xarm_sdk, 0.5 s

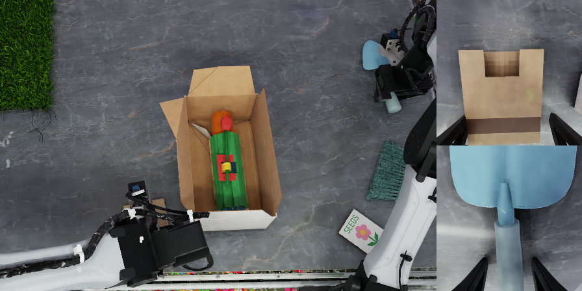R 442 -445 13, -2 0 -100, 12 -99 0, 54. L 122 78 29, 30 2 -95, 19 -98 4, 92. Camera 0 -2 850, 36 -6 -93, -2 -100 5
right.set_servo_cartesian([442.4, -444.5, 13.1, -179.9, 1.2, 6.8])
right.set_gripper_position(490)
left.set_servo_cartesian([122.1, 78.0, 28.6, 177.8, -17.4, 11.5])
left.set_gripper_position(837)

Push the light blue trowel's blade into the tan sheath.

right.set_servo_cartesian([440.4, -444.2, 18.1, -180.5, 0.1, 7.3])
right.set_gripper_position(493)
left.set_servo_cartesian([116.9, 83.7, 13.6, 179.4, -15.2, 10.5])
left.set_gripper_position(836)
